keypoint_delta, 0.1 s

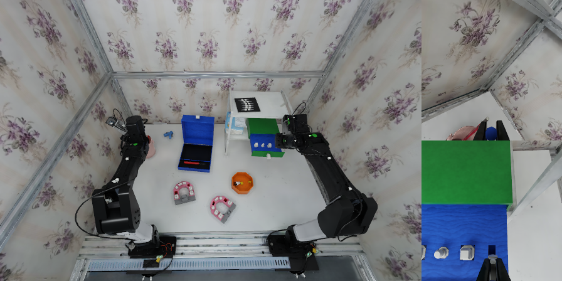R 344 634 521, 3 77 64, 100 -1 -4, 7. L -392 591 569, -65 25 72, 55 -50 67, 9. Camera 882, 1 77 63, 100 -1 0

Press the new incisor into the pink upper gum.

R499491494506496504494496504 L500500500497503497503497503
